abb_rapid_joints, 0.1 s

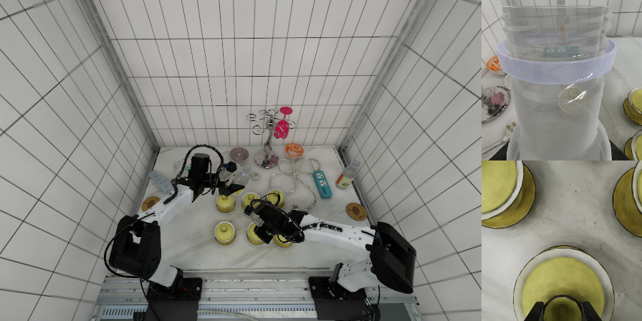R joints 55 85 51 -27 1 0, 201 -17 92, 27 39 -88, 82 -57 0, 28. L joints -17 88 61 -8 52 37, 348 55 235, 23 -90 -36, -97 -21 -11, 62. Camera -98 47 896, 64 1 -77, -1 -100 -1
T_ROB_R: MoveAbsJ [55.5,84.9,50.8,-27.0,0.6,0.0], vmax, fine, tool0;
T_ROB_R: g_MoveTo 27.6;
T_ROB_L: MoveAbsJ [-17.2,88.3,61.5,-7.8,52.5,36.5], vmax, fine, tool0;
T_ROB_L: g_MoveTo 61.7;

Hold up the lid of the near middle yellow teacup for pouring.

T_ROB_R: MoveAbsJ [55.0,85.1,50.7,-26.8,0.4,-0.3], vmax, fine, tool0;
T_ROB_R: g_MoveTo 21.3;
T_ROB_L: MoveAbsJ [-17.4,88.3,62.6,-9.2,53.9,37.1], vmax, fine, tool0;
T_ROB_L: g_MoveTo 59.2;
